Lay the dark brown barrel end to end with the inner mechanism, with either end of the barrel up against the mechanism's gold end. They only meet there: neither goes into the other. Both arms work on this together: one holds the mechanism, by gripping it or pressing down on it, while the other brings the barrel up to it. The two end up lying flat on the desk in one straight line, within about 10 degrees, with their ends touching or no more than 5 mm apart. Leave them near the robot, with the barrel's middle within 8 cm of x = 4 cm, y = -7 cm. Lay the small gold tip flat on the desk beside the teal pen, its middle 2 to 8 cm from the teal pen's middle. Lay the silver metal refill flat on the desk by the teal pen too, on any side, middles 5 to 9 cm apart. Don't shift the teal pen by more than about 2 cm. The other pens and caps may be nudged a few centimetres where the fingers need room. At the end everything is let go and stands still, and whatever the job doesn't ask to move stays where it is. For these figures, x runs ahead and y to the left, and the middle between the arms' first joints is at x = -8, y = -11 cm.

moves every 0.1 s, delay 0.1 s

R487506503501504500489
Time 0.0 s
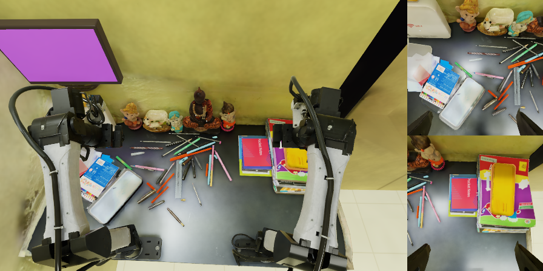C558 R563646340504587548600498494092 L425651341501587549600498501092

R473512506502508499489
R477508505503509499495
R480504503505513499489
R478505504506515498489
R470509506506515498494
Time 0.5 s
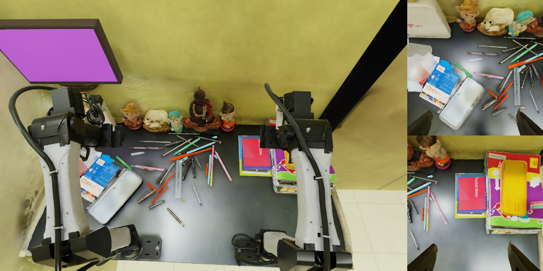C558 R552652342506588548600498492074 L425651341501587549600498501092

R471511507506517498488
R473511508507518498489
R473511509507519499495
R473512510506519499488
R472515512506518498488
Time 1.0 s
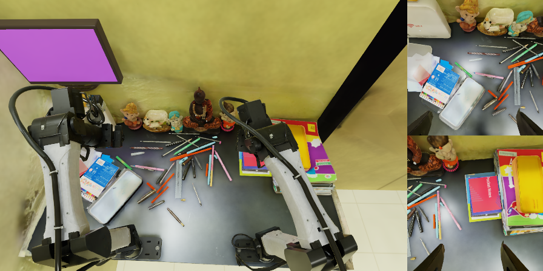C558 R536659344513586549598496481057 L425651341501587549600498501092

R472515513507518498495
R472515513507518499489
R471515513508517499489
R470515514508517499495
R469513514509516499489
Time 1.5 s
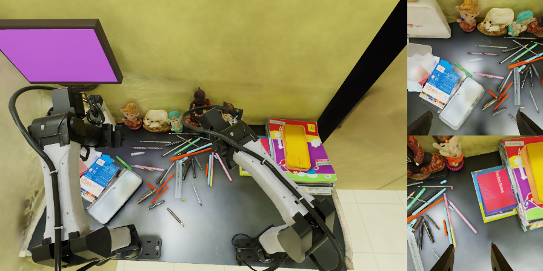C558 R521668346523585548594493467038 L425651341501587549600498501092

R468511516510516500489
R466507517511515501494
R466506517512515501488
R466508516511515501489
R466510515511514501495
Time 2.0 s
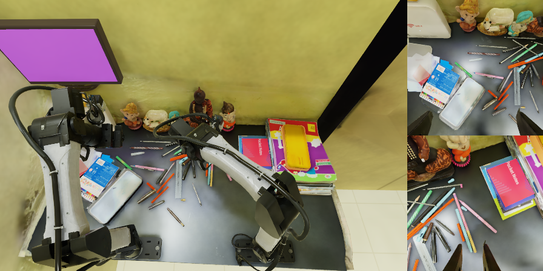C558 R507678349532582547589491455021 L425651341501587549600498501092

R466512516511514501500
R466513515510514501500
R466514515510513501500
R467517515510513501500
R469519514510512501500
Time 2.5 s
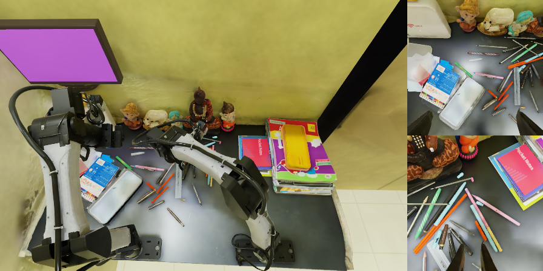C558 R493688352541579545581491443016 L425651341501587549600498501092

R471519513510512501500
R479511511509509501500
R484509510509508502500
R488508509509507502500
R489509509508506501500
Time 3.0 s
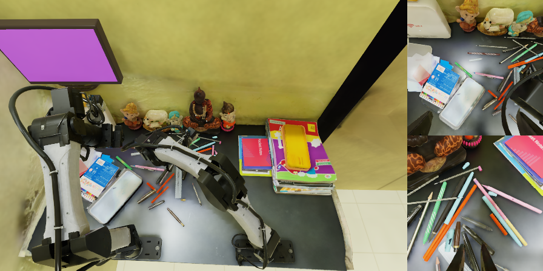C558 R484699354547577543573493432016 L425651341501587549600498501092

R490509508507504500500
R491506507506503500500
R492503507506503500500
R491502508506503501500
R492503507506502500500
